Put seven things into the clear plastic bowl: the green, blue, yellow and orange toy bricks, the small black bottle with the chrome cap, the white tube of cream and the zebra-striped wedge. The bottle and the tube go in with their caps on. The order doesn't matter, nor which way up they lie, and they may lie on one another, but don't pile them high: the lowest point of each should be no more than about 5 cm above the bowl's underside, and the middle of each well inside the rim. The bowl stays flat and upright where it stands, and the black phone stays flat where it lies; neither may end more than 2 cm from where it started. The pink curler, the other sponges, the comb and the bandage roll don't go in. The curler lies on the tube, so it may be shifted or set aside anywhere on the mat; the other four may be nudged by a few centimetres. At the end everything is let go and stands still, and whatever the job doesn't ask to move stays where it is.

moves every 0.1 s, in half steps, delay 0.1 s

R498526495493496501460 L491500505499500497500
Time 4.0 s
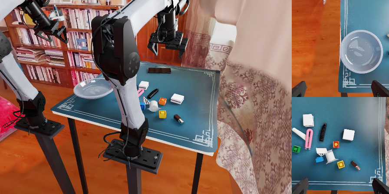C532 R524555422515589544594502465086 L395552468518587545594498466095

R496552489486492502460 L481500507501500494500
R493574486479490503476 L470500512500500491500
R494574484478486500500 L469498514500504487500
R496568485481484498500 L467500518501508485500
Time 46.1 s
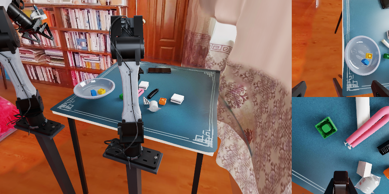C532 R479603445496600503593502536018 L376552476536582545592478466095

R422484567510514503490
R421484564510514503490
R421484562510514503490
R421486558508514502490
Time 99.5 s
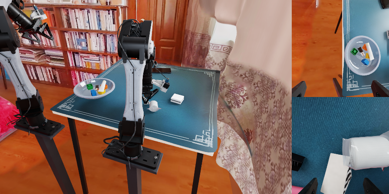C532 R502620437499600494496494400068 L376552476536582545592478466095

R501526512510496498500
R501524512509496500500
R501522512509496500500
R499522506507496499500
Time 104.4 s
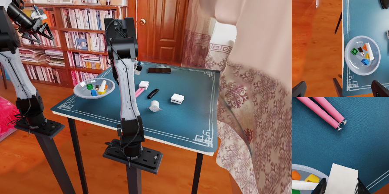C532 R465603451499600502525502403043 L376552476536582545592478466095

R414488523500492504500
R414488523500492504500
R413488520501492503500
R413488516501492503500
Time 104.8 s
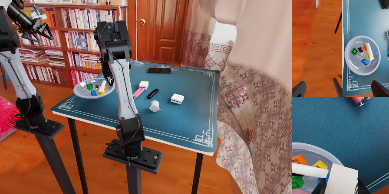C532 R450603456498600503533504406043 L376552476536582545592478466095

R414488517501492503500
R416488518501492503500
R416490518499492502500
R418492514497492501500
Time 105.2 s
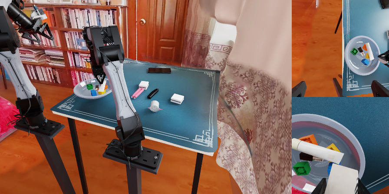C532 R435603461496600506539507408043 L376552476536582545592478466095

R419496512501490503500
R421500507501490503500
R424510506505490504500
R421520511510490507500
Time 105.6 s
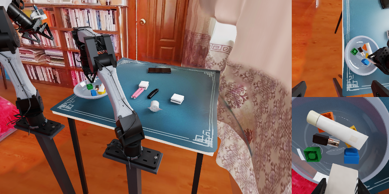C532 R424604465494599509545510411043 L376552476536582545592478466095

R447518504506494505500
R455532512506494505500
R459550516505492503500
R469546514504494502500
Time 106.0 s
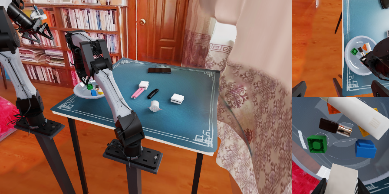C532 R417609466492599510548513413043 L376552476536582545592478466095

R477556507498494499500
R483554503497494496500
R488550503497494496500
R491538500
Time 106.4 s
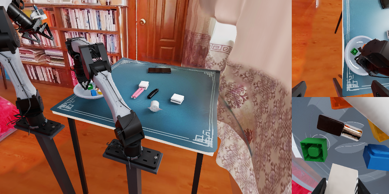C532 R415619466494600508551509414043 L376552476536582545592478466095

R494532499
R495526497
R494520499
R492508503504498502500
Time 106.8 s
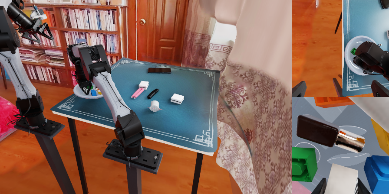C532 R416625465496600505551507414043 L376552476536582545592478466095

R492504503
R495510502
R497514501
R500520500500500500500
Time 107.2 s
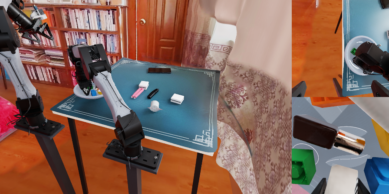C532 R416625465495600506551508414043 L376552476536582545592478466095

R500520500
R500520500
R500520500
R501520498
R501520498
R501520498
R501520498
R503520499
R503520499
R503510499496500498514
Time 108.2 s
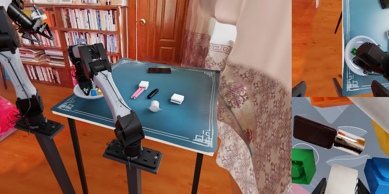C532 R416625465495600507551508415045 L376552476536582545592478466095

R501502498496500498509
R501474498498500499505
R503448495
R503422495502500501500
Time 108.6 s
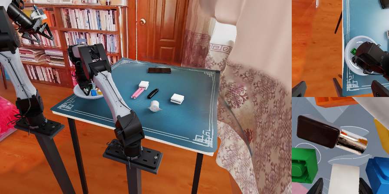C532 R415623466495600506551508415052 L376552476536582545592478466095

R506406492505500503500
R516410476502500501540
R522400468502500501540
R526380464505500503524
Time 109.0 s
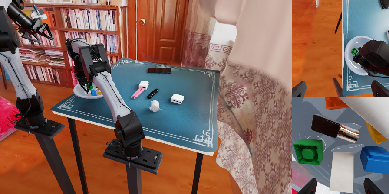C532 R417616464496600505551506414091 L376552476536582545592478466095

R528368460506500505500
R535376450505500504500
R541396442
R542416440
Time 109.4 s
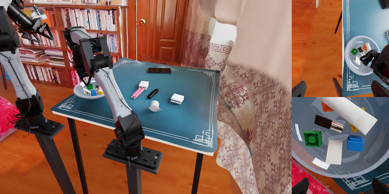C532 R421600458495600507551509415094 L376552476536582545592478466095

R536422444
R522438464
R512454479505500503500
R506466492
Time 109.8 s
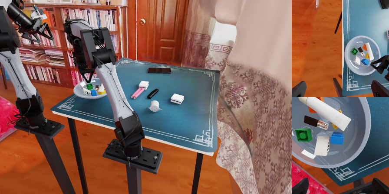C532 R425594452495600506551508415094 L376552476536582545592478466095

R505474494
R505474494
R505474494
R505474494
R505474494
R504472495
R504472495
R504472495
R504472495
R504472495
R504472495
R504472495
R504472495
R503476495
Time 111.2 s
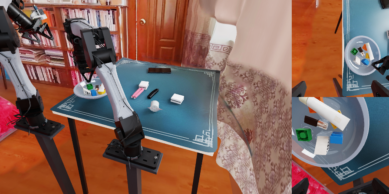C532 R425592452495600507551508415094 L376552476536582545592478466095

R502484496
R500492500
hold
hold
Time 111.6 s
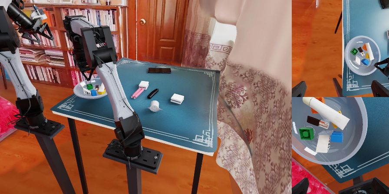C532 R426591451495600508551509415094 L376552476536582545592478466095

hold
hold
R497498501
hold
hold
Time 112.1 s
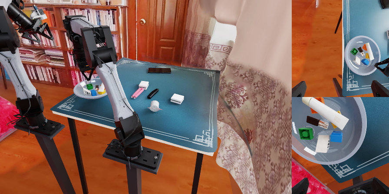C532 R426590451495600508551510415094 L376552476536582545592478466095

hold
hold
hold
hold
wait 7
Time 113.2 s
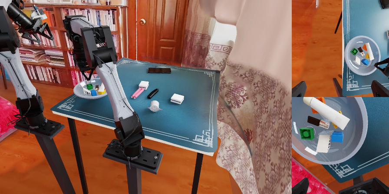C532 R426590451494600508551510415094 L376552476536582545592478466095

done
